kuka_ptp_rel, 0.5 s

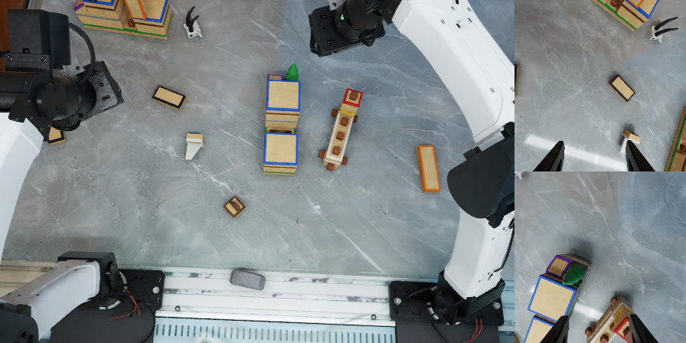R joints 29 119 122 -72 -1 8, 411 -67 194, 30 18 -94, 38 -92 -5, 49. L joints 0 69 62 -53 0 -25, 298 307 182, 50 -1 -86, 37 -90 22, 53. Camera -30 42 792, 32 0 -95, 4 -100 1

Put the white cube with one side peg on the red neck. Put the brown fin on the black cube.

R: PTP_REL {A1 -6.58, A2 1.77, A3 -2.16, A4 5.28, A5 -1.00, A6 -3.24}
R: GRIP(49.6)
L: PTP_REL {A1 -1.62, A2 1.02, A3 0.15, A4 -0.50, A5 0.68, A6 -2.29}
L: GRIP(52.5)
